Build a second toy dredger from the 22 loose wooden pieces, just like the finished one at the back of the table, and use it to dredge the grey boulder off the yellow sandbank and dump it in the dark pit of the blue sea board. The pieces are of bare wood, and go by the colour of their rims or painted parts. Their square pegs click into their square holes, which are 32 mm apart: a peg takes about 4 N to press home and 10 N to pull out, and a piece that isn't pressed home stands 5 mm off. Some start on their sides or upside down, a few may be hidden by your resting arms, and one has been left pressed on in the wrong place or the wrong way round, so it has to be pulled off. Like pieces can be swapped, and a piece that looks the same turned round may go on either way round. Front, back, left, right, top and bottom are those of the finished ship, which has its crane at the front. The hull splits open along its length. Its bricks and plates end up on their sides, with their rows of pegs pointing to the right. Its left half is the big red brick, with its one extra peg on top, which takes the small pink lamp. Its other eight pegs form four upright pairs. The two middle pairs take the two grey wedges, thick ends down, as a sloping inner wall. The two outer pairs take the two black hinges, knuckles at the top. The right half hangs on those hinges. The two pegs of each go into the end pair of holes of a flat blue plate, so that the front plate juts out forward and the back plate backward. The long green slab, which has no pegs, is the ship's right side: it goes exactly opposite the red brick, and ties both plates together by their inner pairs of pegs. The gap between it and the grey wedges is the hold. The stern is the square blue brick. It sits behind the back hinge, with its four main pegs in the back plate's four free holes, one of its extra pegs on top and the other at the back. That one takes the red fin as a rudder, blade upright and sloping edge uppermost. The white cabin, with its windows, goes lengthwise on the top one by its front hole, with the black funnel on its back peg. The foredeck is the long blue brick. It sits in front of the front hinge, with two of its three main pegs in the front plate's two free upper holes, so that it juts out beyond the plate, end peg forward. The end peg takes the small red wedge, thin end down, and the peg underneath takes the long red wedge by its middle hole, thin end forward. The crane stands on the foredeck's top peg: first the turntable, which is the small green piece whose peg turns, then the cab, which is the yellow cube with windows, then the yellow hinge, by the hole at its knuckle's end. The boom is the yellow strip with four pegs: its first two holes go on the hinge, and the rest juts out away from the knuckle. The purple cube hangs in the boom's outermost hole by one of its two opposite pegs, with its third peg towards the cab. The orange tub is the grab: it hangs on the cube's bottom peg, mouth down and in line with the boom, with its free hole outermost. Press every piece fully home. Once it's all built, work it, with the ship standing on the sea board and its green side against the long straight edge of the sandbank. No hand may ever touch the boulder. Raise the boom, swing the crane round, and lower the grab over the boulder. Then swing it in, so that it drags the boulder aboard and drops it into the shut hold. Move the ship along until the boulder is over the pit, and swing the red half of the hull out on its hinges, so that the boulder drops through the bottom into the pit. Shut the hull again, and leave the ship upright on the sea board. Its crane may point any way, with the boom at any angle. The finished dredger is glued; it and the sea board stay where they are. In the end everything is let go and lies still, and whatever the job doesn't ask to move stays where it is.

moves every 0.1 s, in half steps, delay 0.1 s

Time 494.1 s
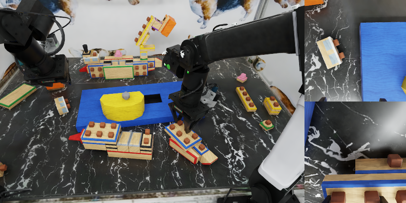C541 R523614351492599494556499417045 L430590373500588547599494510051

R510528507506500491490
R510530507506500491490
R507522504504500493490
R504514504503500497490
R501508501
R499500501500500500490
R500500500500500500520
R500500500501500499520
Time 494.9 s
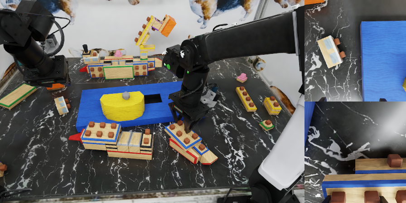C541 R523614351491599493556499417046 L430590372500588547599494511051

R501502501501500499519
R501502504
R503502506
R503502506
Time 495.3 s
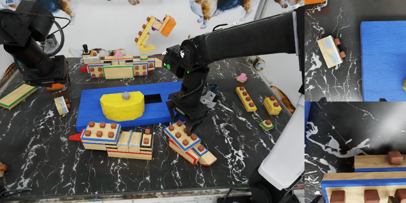C541 R522614350490599492556499417065 L430590372500588547599494511051

R503502506
R503502506
R504502507
R506502506
R506502506
R504502507
R504502507
R506502506
R503502506
R503502506
R504502507
R506502506
R506502506
R504502507
R504502507
R504502507
R503502506
R503502506
R504502507
R504502507
R504502507
R504502507
R504502507
R504502507
R503502506
R501502504
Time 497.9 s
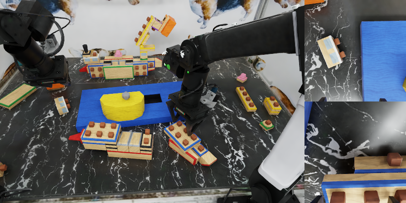C541 R523614350491599493556499417065 L430590373500588547599494511051

hold
hold
hold
hold
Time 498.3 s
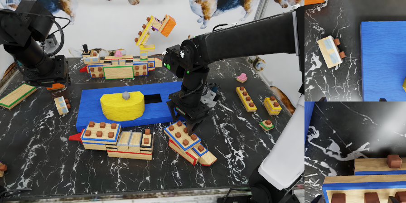C541 R523614351492599494556499417065 L430590373500588547599494511051

hold
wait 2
R501484499
R503466500
R506452500
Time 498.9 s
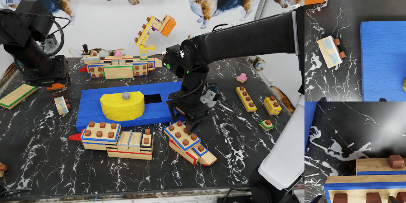C541 R522612352491599495556501417065 L430590373500588547599494511051

R508444497
R510446490499484499506
R508448489500468497506
R508456489503454497509
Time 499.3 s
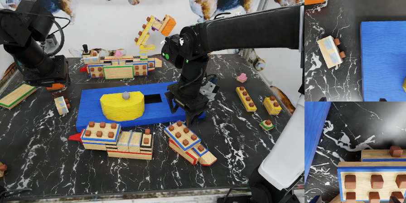C541 R521606353491599495559501419070 L430590373500588547599494511051

R508464489503446497507
R507474487503442497510
R504476487503438497506
R501480490506438497509
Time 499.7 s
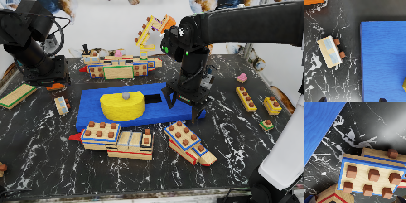C541 R521602353493600495579503439084 L430590373500588547599494511051

R501482493506436497507
R501486493506436497500
R500484494503436497500
R499486496503438497500
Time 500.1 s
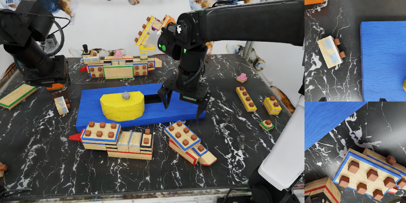C541 R521601353495600496592504460089 L430590373500588547599494511051

R499488496503438497500
R499494496503438497500
R499496496501436496500
R496496496501436496500
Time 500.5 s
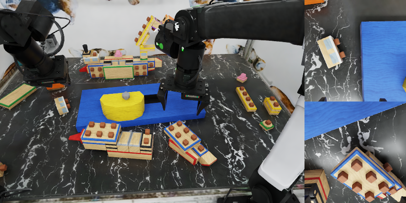C541 R519600353496600497600503491089 L430590373500588547599494511051

R496496496503436497500
R496498496503436497500
R497498497503438497500
R496500499501438496500
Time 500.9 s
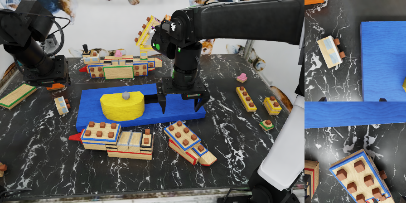C541 R519600353498600498599502516089 L430590373500588547599494511051

R493502499501438496500
R493506499501444496500
R494510497501450499500
R496514499501456499500
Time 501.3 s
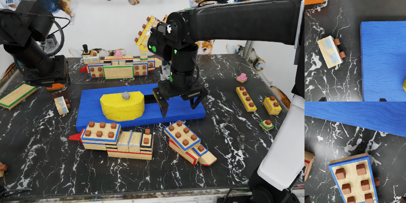C541 R518601353501600499592500540089 L430590373500588547599494511051

R496514499500464500500
R499514496499474499500
R501514493499484499500
R501512493497490500500
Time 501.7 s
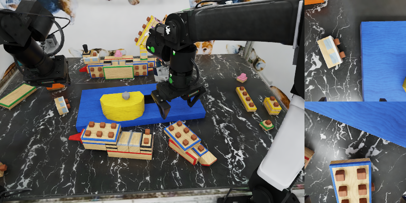C541 R517601354501600500586499551089 L430590373500588547599494511051

R501510493497492500500
R501508493497494500500
R501508493
R501508493
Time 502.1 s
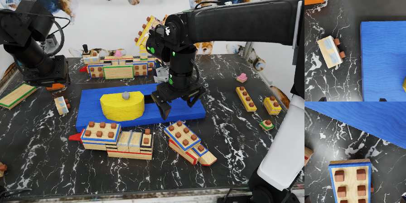C541 R517601353501600500585499552089 L430590373500588547599494511051

R501508493
R501508493
R501508493
R500504494
R499502496
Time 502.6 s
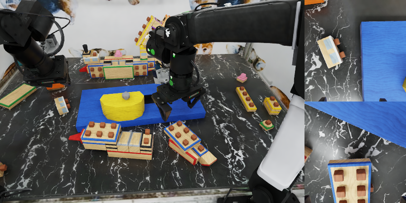C541 R518602353501600500584499554089 L430590373500588547599494511051

R497500497
R497500497
R497500497
R497500497
R497500497
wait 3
R499518496500498500500
R496536493500496500500
R496552490
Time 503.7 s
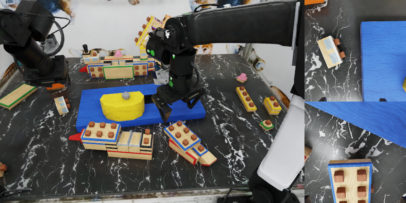C541 R518606351502600499584499555089 L430590373500588547599494511051

R493550496501494501500
R492536503
R492530509
R492526509
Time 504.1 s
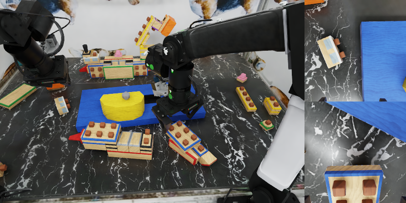C541 R518612350502600498582499557089 L430590373500588547599494511051

R494526506
R494524506
R496518504
R497518506
